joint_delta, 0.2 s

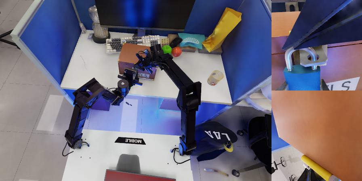R joints 23 122 107 -34 -38 53, 467 3 161, 23 76 -61, -18 -58 -79, 0. L joints -41 125 56 63 -21 0, 462 6 102, 94 -32 -10, -32 -95 0, 37. Camera -118 -21 908, 48 1 -88, 6 -100 2

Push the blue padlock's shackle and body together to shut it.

R500505496494515501500 L501498502517502499489
